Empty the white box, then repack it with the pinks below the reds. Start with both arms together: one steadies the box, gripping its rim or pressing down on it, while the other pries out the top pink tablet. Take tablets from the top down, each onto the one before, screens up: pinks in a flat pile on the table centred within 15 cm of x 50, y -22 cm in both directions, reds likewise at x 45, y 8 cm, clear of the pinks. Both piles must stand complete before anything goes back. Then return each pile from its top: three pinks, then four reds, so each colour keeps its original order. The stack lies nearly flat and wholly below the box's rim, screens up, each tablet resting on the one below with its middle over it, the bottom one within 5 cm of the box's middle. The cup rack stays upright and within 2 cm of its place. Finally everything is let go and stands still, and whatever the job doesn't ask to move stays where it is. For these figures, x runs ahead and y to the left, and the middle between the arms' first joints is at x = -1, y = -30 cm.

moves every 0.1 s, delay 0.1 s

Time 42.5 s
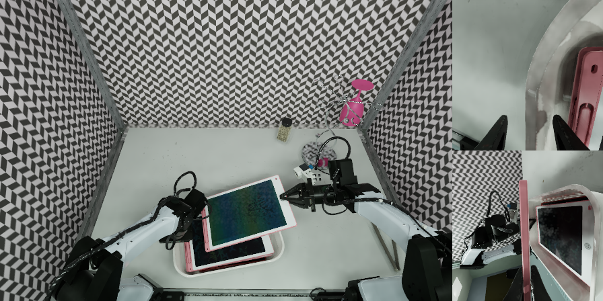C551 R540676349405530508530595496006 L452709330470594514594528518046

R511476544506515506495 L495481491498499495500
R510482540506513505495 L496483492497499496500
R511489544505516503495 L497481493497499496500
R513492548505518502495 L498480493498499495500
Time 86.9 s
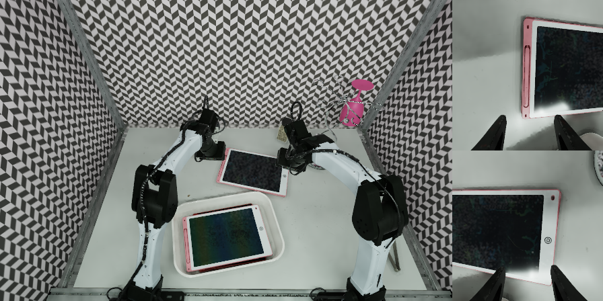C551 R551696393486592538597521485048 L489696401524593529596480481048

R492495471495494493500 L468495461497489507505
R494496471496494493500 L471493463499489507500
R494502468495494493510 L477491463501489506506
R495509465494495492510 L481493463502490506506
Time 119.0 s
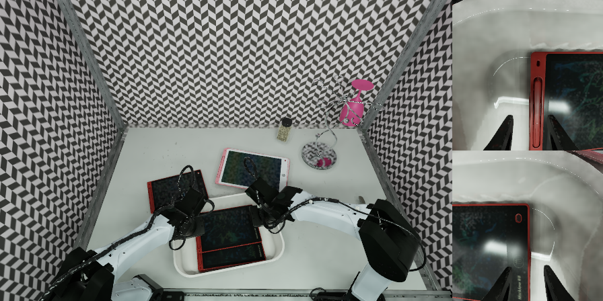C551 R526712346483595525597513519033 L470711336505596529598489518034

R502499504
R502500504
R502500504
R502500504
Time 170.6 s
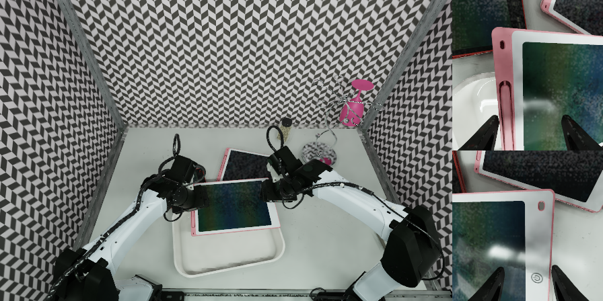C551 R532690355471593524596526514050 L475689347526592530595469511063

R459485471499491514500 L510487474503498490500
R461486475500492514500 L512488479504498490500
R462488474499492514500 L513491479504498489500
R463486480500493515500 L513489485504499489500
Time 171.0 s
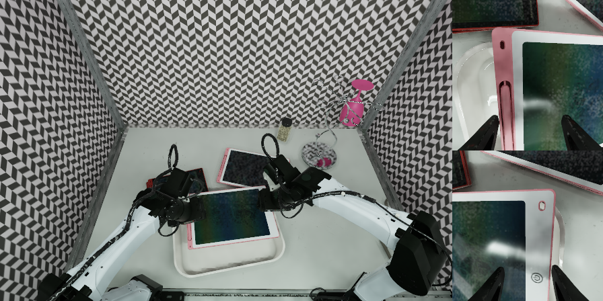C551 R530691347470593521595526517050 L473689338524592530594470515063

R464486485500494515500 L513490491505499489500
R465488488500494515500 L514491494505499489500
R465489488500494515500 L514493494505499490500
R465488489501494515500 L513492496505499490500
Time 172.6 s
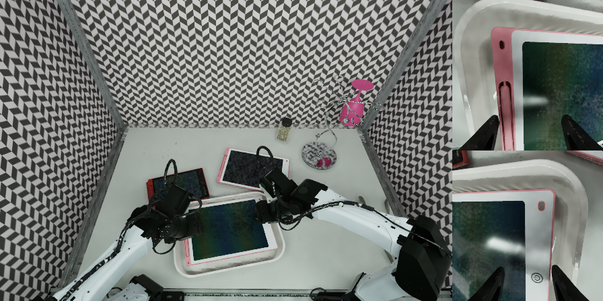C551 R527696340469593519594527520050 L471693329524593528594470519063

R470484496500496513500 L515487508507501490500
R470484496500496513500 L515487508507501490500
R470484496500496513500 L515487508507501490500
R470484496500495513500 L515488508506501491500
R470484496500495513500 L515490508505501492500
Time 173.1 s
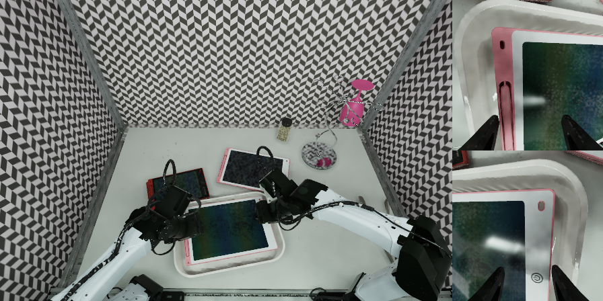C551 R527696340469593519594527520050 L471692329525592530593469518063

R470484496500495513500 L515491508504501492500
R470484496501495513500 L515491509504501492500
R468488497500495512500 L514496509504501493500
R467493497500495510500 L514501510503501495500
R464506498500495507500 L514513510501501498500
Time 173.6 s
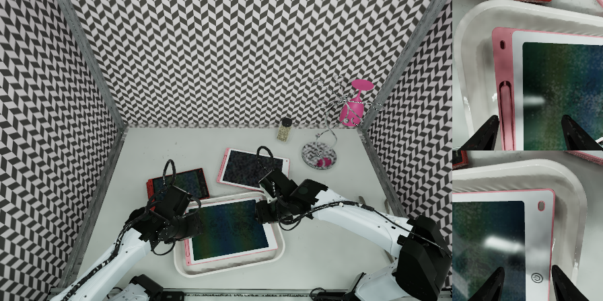C551 R528696340470593519594527520050 L471692329525592530593468518063

R461518498499494504500 L513524511499501501500
R459529499499495502500 L513532513500500503500
R457532501501495502500 L513534515501500504500
R459520502502496505500 L514521517504500501500
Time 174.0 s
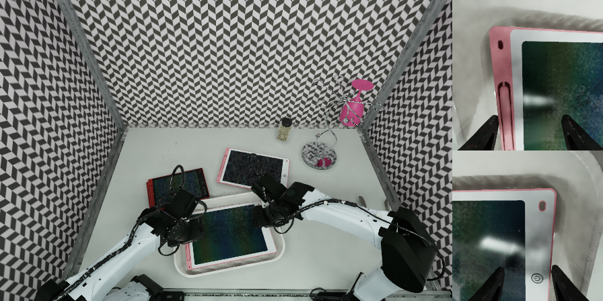C551 R527705339480597516596517522050 L471703327518596522595478520063

R459518503503497507500 L516517519506499500500
R460519503504498508500 L517516521508499499500
R463519502504498507500 L515517518508499500500
R466519500503498507500 L512515516507499501500
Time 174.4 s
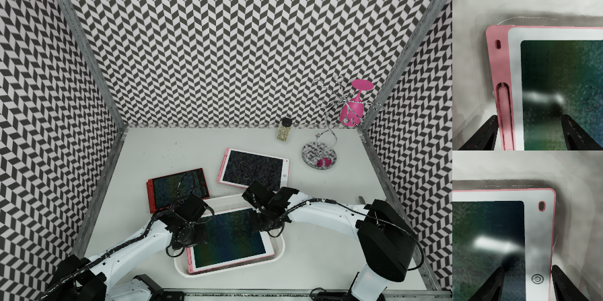C551 R527714340489598518597507522050 L471713328509598519597487520063

R475512501502498505500 L504509512506498502500
R484512501501498503500 L496508507504499504500
R493507500500499500500 L488503502502499505500
R502502500500499497500 L480499498500499508500
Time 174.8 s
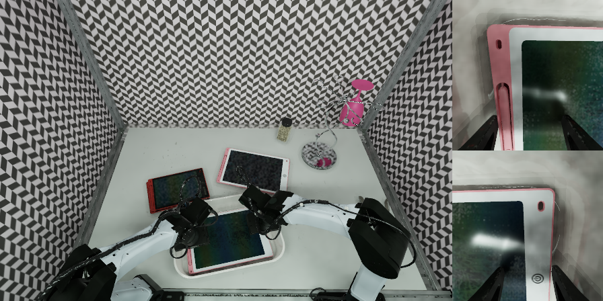C551 R526716341492598520598504521050 L471716328505598520597491522063

R504488500500499496500 L478486497499499509500
R507474499499499496500 L476473494499499510500
R507454501499500497500 L477455496499500509500
R506440502 L478445496498500509500
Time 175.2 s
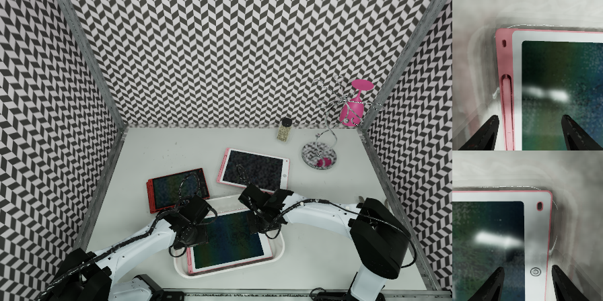C551 R526713341493598520598503522050 L471711329505597522597490521063

R510442508500502498500 L478451502497501510500
R515453511499503497500 L479461507495502511500
R522474515498504496500 L481480515494504511500
R524487519498505497500 L485493523494505511500
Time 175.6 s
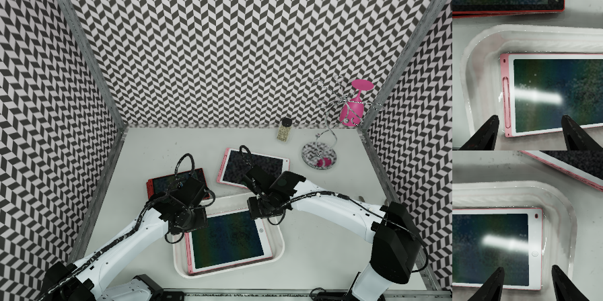C551 R527695346490597523598506519050 L472693335508596527597487520063

R520494518499504498500 L488501522495506510500
R515496522500504500500 L491502526497507508494
R511496525500504501500 L494500532500507506494
R510498527501504502500 L496499536501507504500
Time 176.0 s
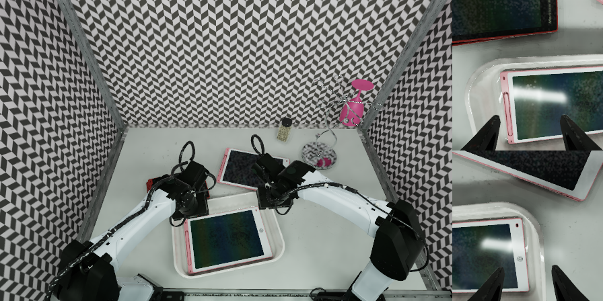C551 R534693353493597524599505512050 L472692345506597524598491515059

R509501529500504502500 L497500539501507504500
R508504529500504502500 L498500540501507504500
R505504530500504503500 L498501539501507504500
R505503531501504504500 L498501540501507503495
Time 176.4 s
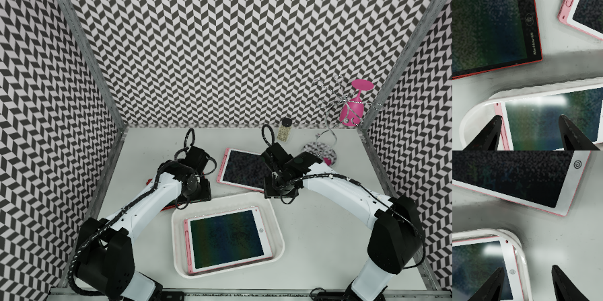C551 R540693362493596526600506506050 L475692358509596526599489509057

R505502532501504504500 L497502540501507503495
R505502531501504504500 L497502539501506503500
R505503532501504504500 L498503539500506503500
R506503532501504504500 L498503539500507503500
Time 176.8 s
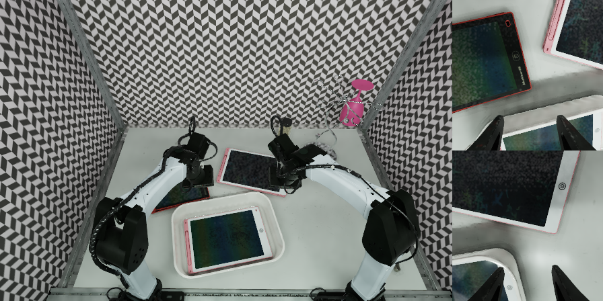C551 R544693371492596529600508499050 L478692373513595529599486502053

R505503532501504504500 L497504538500506503500
R506505532502504504500 L497507537499506504500
R507507531501504503500 L499509536499506504500
R507508529501504503500 L499511534498506504500
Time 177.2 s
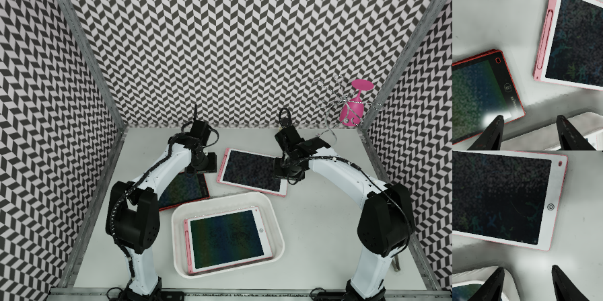C551 R549693380492595531599511493050 L481691387517593532598483495053

R508513529501505502500 L501517530497506504495
R509516527501505502500 L502522528496507505495
R509518525500505502500 L503524525495506506500
R510523524500505501500 L505530522494506507500
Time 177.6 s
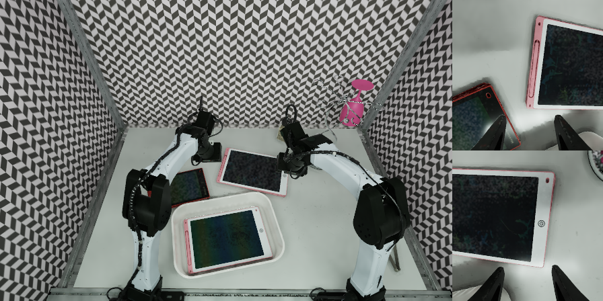C551 R553697388493594533598512487050 L486694400521592533598482488048

R509524522500505501500 L506533518494506507500
R508525519500504501500 L506533513494505507500
R505521515500503500500 L502529506494504507500
R504522512500503500500 L500526502494504507500
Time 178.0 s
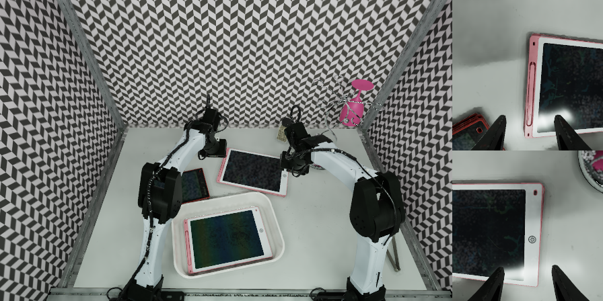C551 R558702393495594534598512482050 L491701410522592532597483483048

R503523509 L498524500495503507500
R504525507498503499500 L496523501495502507500
R505525505498503499500 L495524499495502507500
R504524504498503498500 L494523499495501507500
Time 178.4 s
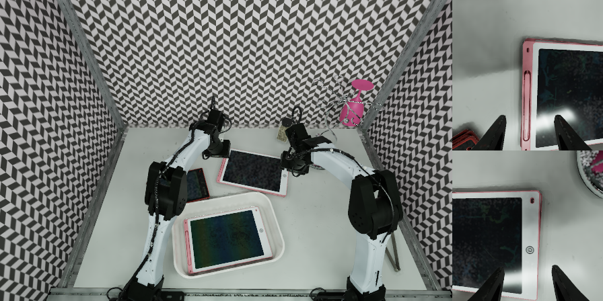C551 R559705396495594535597513480050 L494705413522592532597484480048

R503521503498502498500 L493521497495501507500
R503520503498502498500 L492520497496501507500
R503521502498502499500 L491520496496500507500
R503522501497502498500 L490521496496500507500
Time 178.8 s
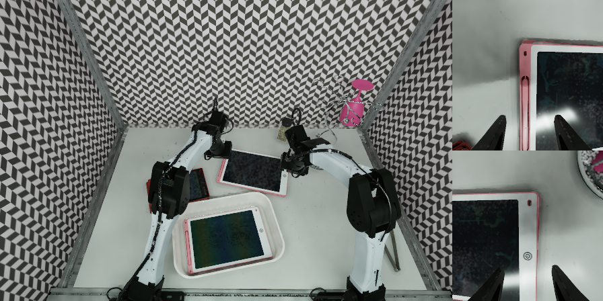C551 R560708397496593535597512480050 L495708414522593531596484478048

R503521501497502498500 L490522496496500507500
R501518501497502498500 L489522495495500507500
R501515501498502499500 L489520495495500507500
R501513501 L488518494495499507500
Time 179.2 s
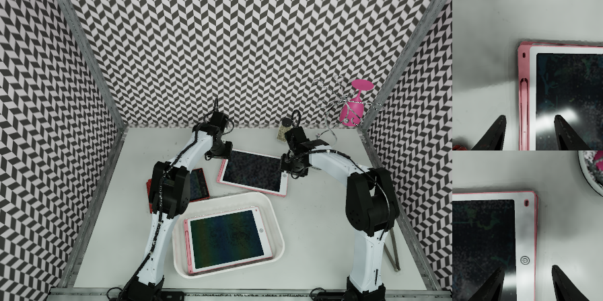C551 R560710397497594535597511479050 L496709414522592531596484478048

R501513500 L488516495496499507500
R501513499497502499500 L488514495496499507500
R501513499497502499500 L488514495496499507500
R501513499497502499500 L488514494496499507500
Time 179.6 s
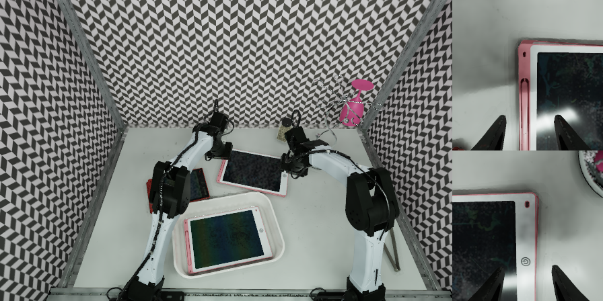C551 R560710397497594535597511479050 L496710414522593530596484478048

R501513499497502499500 L488514494496499507500
R501513499497502499500 L488514495496499507500
R501513499497502499500 L488514495496499507500
R501511499 L488514495496499507500
R501505500 L488514495496499507500
L488514495496499507500
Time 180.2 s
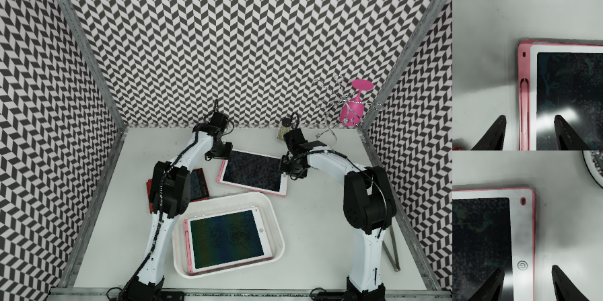C551 R560714397498594533597510478050 L496710414522593530596484478048

L489513494496499506500
L491509495497499505500
L493504497498500503500
L495502498
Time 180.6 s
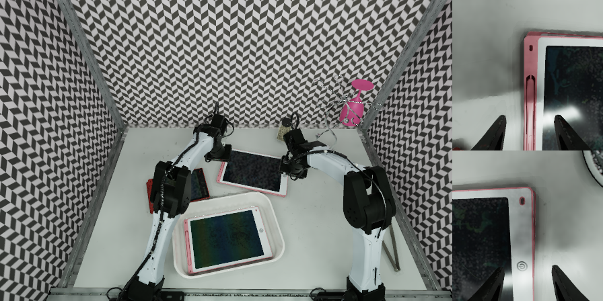C551 R560714397498595533597510477050 L494713413519594528597487478048

L496502498
L496501498
L496501499
L496501499
L496501499
L497501499
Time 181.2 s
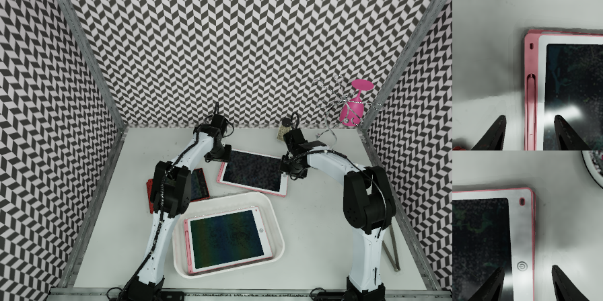C551 R560714397498594533597510477050 L494713413518594528597488478048

L497501499
L497501499
L497501500
R499502500 L498503499
R499503500 L499505499
R498507500 L499509499
R498512500 L499514499
R497517500 L500520498
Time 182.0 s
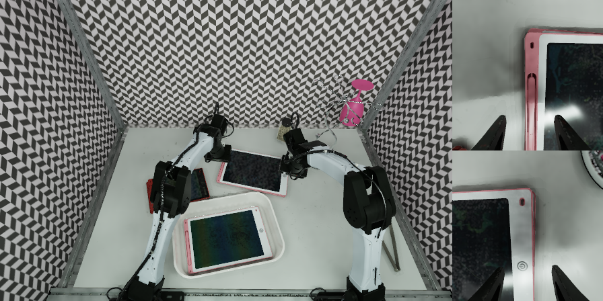C551 R560714397498594533597510477050 L494713413518594527597488478048

R496522499 L501525497
R495523498 L503523497
R495523498 L505520498
R492517499 L508517497
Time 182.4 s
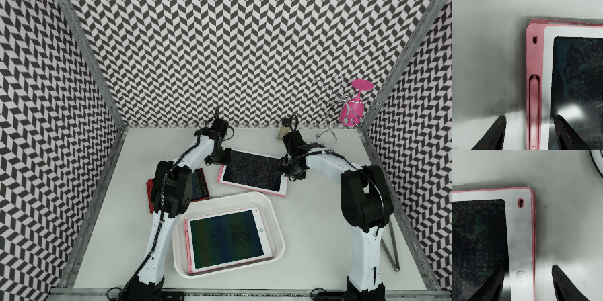C551 R560717398498594533597510476050 L494717412518594528597488478048

R489516498500498500500 L510517493
R485515497 L514517490497500501500
R481514498498497500500 L517516488496500500500
R477512498498497502500 L521515487495500498500
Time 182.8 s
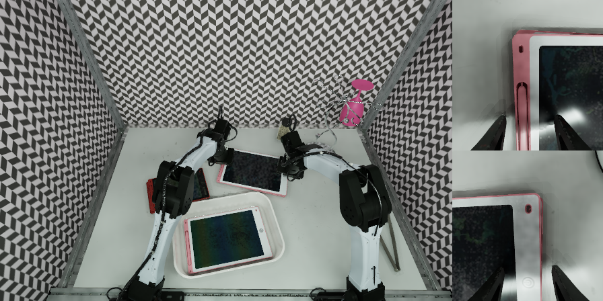C551 R558717400498593536597511476050 L498717413519593531596489476048

R474510498499496504500 L523514486495501497500
R472507497500495508500 L526512484494503494500
R465503499501493511500 L534510482494505491500
R462499500502492514500 L537506480493506488500
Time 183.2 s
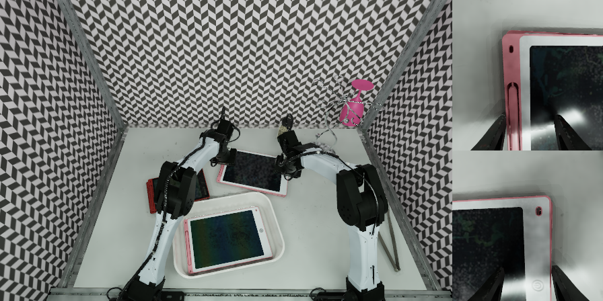C551 R557717401499593537597511476050 L499717413518593531597489476048

R459494500503491517500 L540502479492508485500
R461485500504490520500 L538491479491507482500
R461475500504490522500 L537480479490507480500
R459461500505489524500 L533464479490506478500
R457446499505488523500 L528449481492505477500
R450433499506486522500 L521439482494503477500
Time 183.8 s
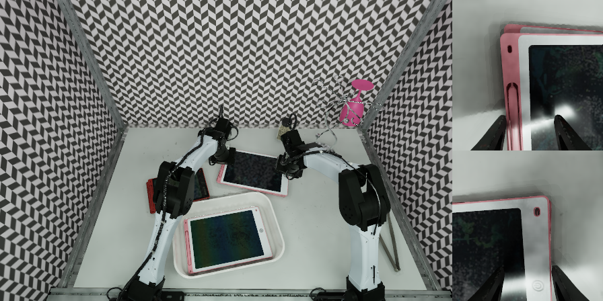C551 R557717400493593535596516476050 L499715411523594526596483477048

R451437503508487520500 L522446484497503480500
R448433504509486519500 L518435484499501480500
R445436498507484517500 L515426482502500480500
R448448496506485516500 L518434483502501481500
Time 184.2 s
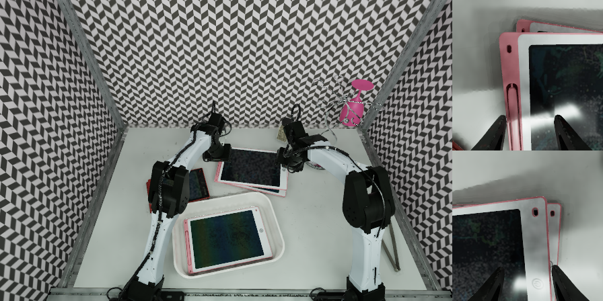C551 R554705402486592536595523478050 L495709409527594522596476482048

R444446493506483515500 L513432482502500481500
R444453483504482515500 L512441475502500482500
R442451479504481514500 L510448466500499483500
R444459470503481514500 L509455457500498484500
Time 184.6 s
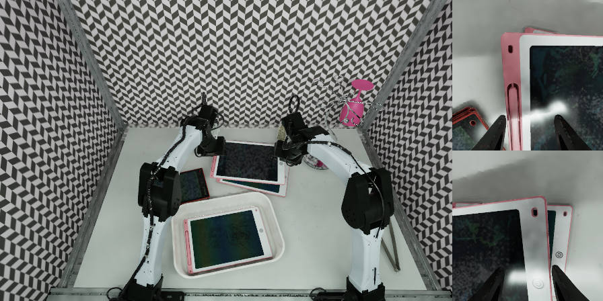C551 R549696402482591537595526483050 L490697406530592525595473487048

R448462463503481514500 L512457457503498484500
R451466458504482514500 L514464455504498484500
R453473454503482514500 L515468458506498485500
R457478465503484513500 L519471473506500485500
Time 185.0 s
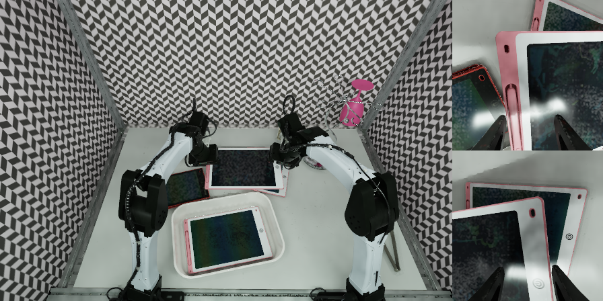C551 R543692393478592533596526490050 L484693391529593523596471495048

R459480468503485514500 L519472474507500486500
R459481467504484514500 L518474472507499487500
R460481469503485514500 L518476474506500487500
R458478467504485514500 L515474472507499488500
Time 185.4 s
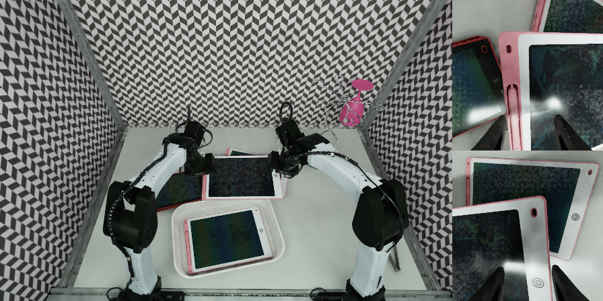C551 R541692383476592530596526495050 L482692380529593523595470499048

R458478467504485514500 L513474472508498488500
R459481469503485514500 L515478475507499489500
R458480467503485514500 L513477473507498490500
R459481465503485514500 L512479471507498490500
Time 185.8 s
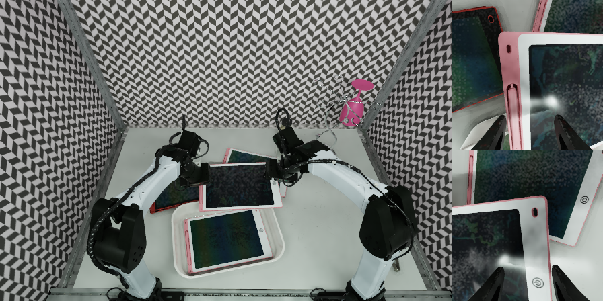C551 R538691376475593528597526499050 L479691371529592525595469503048

R460481468503486514500 L513482475505499490500
R459480466503486515500 L511481473506498489500
R459480465503486515500 L511482471506497489500
R461482468502487515500 L513485474505498489500
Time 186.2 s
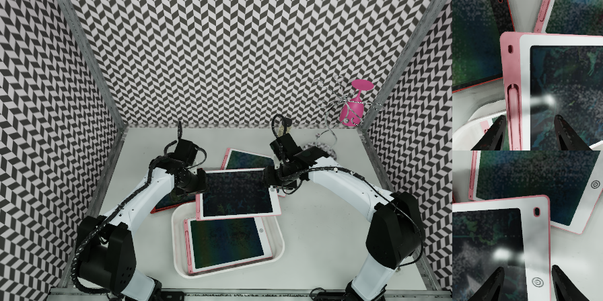C551 R536691368474593526597526505050 L477690361528592527595470506048

R460481466502487515500 L511483472505498490500
R460481465501488515500 L510484471505497489500
R462483468501488515500 L511487474504498490500
R461482465501488515500 L510486471504498489500
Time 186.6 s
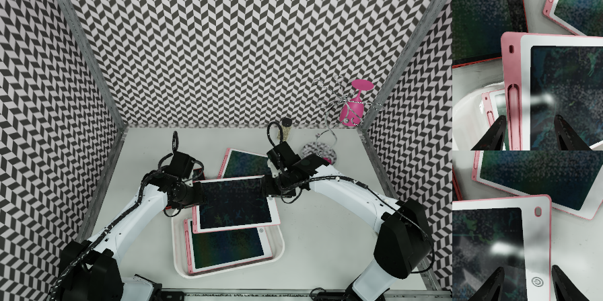C551 R533691359473593524596526510050 L474689351526592529595470510048

R462483463501488515500 L511486470504497489500
R463483467501489515500 L512489474504498489500
R463483469501489515500 L511489475504498489500
R464484472501490515500 L512490480504498489500
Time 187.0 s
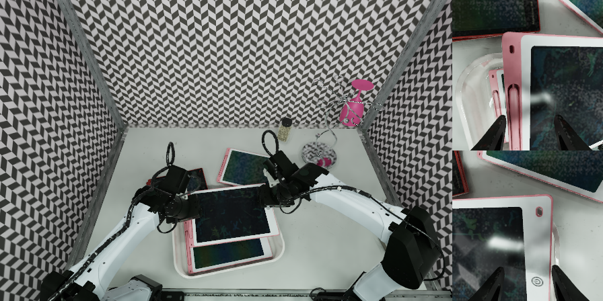C551 R530691351471593521595526515050 L472689341524592530594470514048

R465486471501490515500 L512492479503498489500
R466485476501490515500 L513491485503499489500
R467485481502491515500 L514492490504499489500
R468486484502492515500 L514494493504499489500
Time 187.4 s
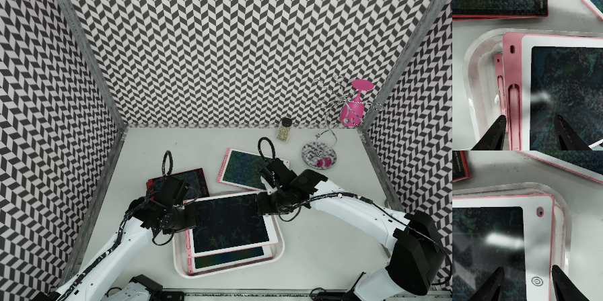C551 R528692345471594519595526518050 L470689333524592530594470517048

R469488484502492515500 L515496494504499489500
R469487486502492515500 L514495495504499490500
R469486488503492515500 L514494497505500490500
R470487489503493516500 L514495499505500490500
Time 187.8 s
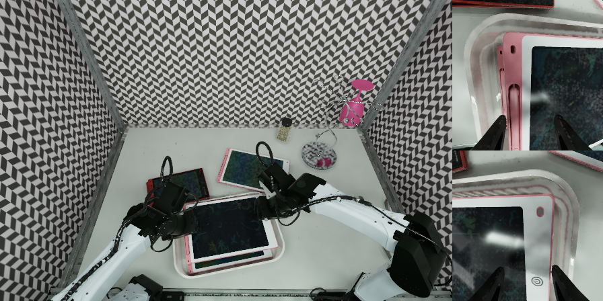C551 R527694342471594517595526519050 L469691330523593530594470519048

R470488490503493516500 L514497500505500490500
R471488492503493515500 L515497502505500490500
R472486493503494515500 L515495505505500490500
R472485494502494515500 L515492507506500490500
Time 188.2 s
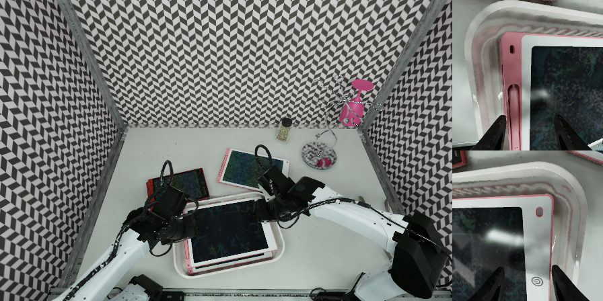C551 R527696341470594518594526520050 L469693327523593529594471520048

R473485493502494514500 L516489509507501490500
R473484493502493514500 L516489509507501490500
R473484493502493514500 L516489509507501490500
R473484493502493514500 L516489509507501490500
R473484493502493514500 L516489509507501489500
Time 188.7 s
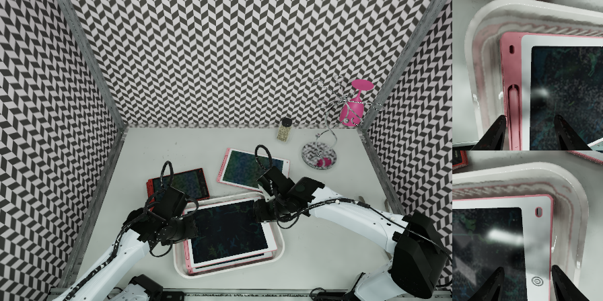C551 R527696341470594518594527519050 L469693327523593529594471520048

R473484493502493514500 L515490509507501490500
R474484494502494514500 L516490509506501490500
R474484494502494514500 L516490510505501491500
R474484494502494514500 L516490510505501491500
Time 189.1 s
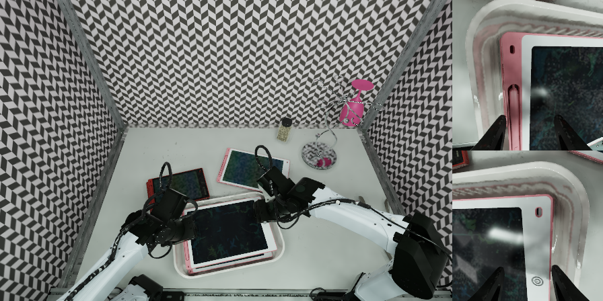C551 R526696341470594518594527520050 L469693327523592530593470520048

R474484494502494514500 L516490510505502491500
R474485495502494514500 L516490510505502491500
R474485495502494513500 L516490510505502491500
R473490496501494512500 L516495511504502493500
R472495496501494510500 L515500512503502494500
R469508498501494507500 L515512515502503497500
R467520499500494503500 L515523517501503499500
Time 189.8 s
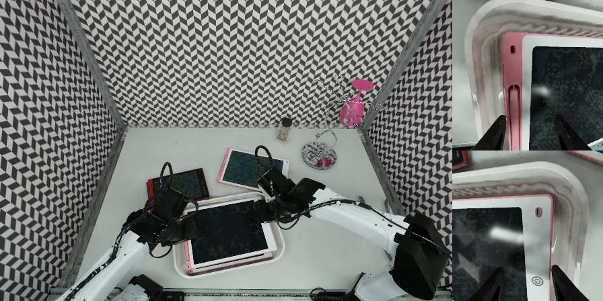C551 R526696341470594518594526520050 L469694327522593528593471521048

R466532501500494501500 L516530518502503501500
R466535502501495501500 L518531521503503502500
R467521503503496505500 L519517521506502499500
R468517503504497507500 L519513522508501497500
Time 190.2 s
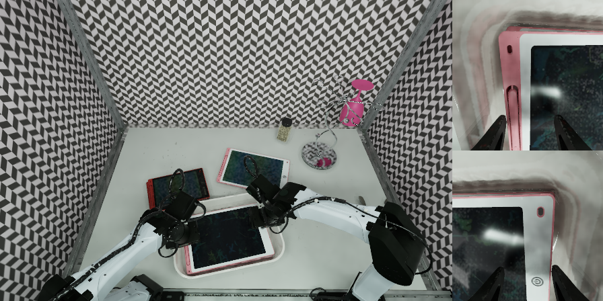C551 R526708341482597515597515521050 L468707327513597520596483521048

R468516502504497508500 L519513520509500496500
R473516502504497506500 L514513517507499498500
R479516501503497504500 L510512514506499500500
R488508501503498501500 L500506509504498503500
